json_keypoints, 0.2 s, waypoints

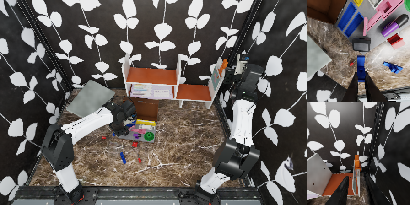R 492 -457 410, 98 -7 -16, -7 -100 -1, 39. L 305 129 114, 20 17 -96, -75 -61 -27, 16. Camera -131 -64 882, 65 -1 -76, 0 -100 2
{"right": {"points": [373.9, -448.4, 429.3, 494.2, -427.3, 410.2, 489.9, -486.4, 409.8]}, "left": {"points": [280.4, 108.1, 230.1, 291.5, 117.8, 109.6, 318.3, 139.7, 119.2]}}

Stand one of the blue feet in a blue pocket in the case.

{"right": {"points": [373.9, -448.3, 429.4, 494.2, -427.0, 410.2, 489.9, -486.8, 409.8]}, "left": {"points": [306.4, 98.3, 237.8, 330.7, 114.9, 121.0, 347.5, 123.6, 127.4]}}
